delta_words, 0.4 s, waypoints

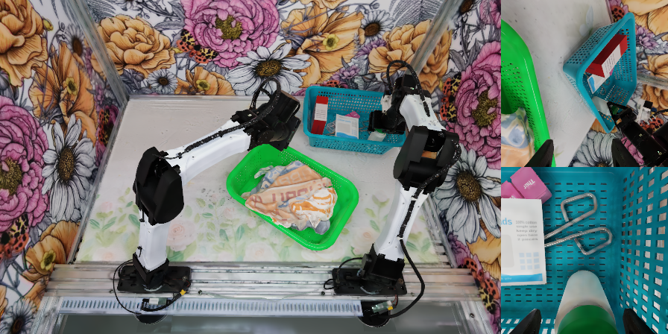R 459 796 678, 5 94 34, 99 0 -16, 68. L 119 666 568, 46 68 58, 42 -74 53, 47. Camera 888, 0 84 55, 100 0 0

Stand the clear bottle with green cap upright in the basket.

R left 4 up 77 near 24 tipnear 1 open 1 L right 0 tipaway 0 open 1
